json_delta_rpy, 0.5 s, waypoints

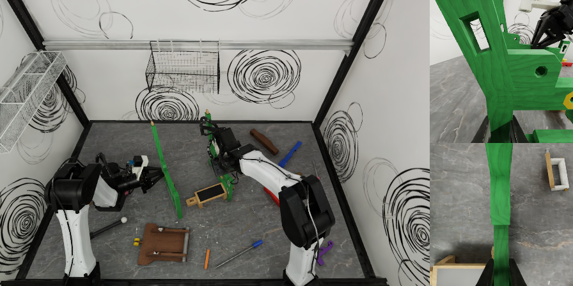R 406 -88 120, 46 20 -86, 39 -92 -1, 14. L 405 145 78, 41 -91 -5, -91 -41 10, 22. Camera -125 -53 897, 64 -1 -77, -1 -100 1

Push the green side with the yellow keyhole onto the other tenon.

{"right": {"position": {"x": 0.1, "y": -0.2, "z": 0.0}, "grip": 0.00}, "left": {"position": {"x": 8.0, "y": -17.6, "z": 10.2}, "rotation": {"roll": 0.0, "pitch": -6.4, "yaw": -1.6}, "grip": 0.00}}
